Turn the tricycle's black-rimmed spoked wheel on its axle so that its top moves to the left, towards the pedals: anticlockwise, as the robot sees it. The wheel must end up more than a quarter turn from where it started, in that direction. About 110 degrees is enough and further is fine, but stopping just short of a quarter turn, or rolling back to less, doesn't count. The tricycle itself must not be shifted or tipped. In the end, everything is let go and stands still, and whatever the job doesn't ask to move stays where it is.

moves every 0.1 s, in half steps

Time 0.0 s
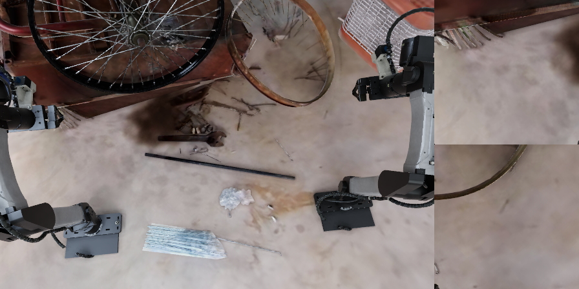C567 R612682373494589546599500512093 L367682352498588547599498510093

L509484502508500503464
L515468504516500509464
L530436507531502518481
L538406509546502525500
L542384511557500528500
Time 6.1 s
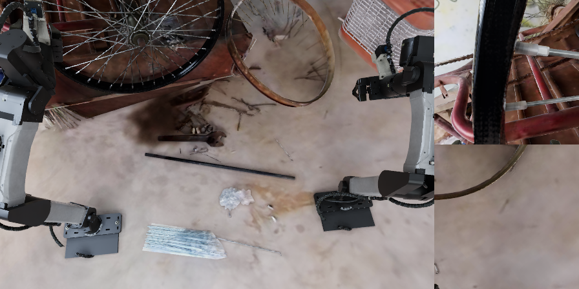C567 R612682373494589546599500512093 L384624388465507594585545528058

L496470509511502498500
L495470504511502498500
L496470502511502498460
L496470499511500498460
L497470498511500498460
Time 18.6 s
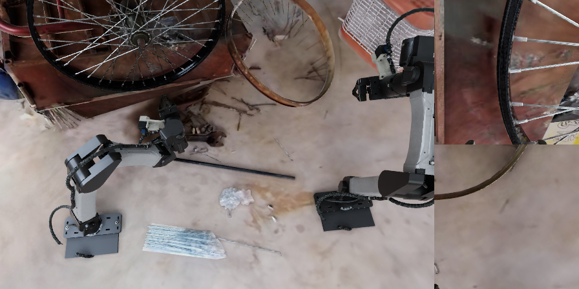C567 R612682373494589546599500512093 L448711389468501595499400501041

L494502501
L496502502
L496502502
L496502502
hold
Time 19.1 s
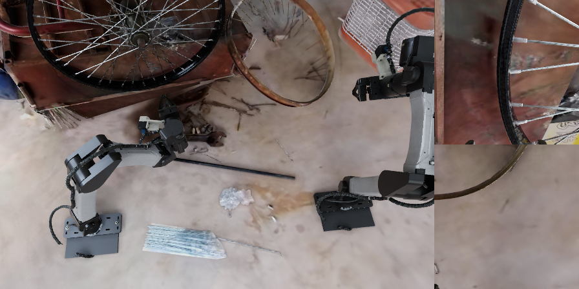C567 R612682373494589546599500512093 L448711389467501595499400500041

done
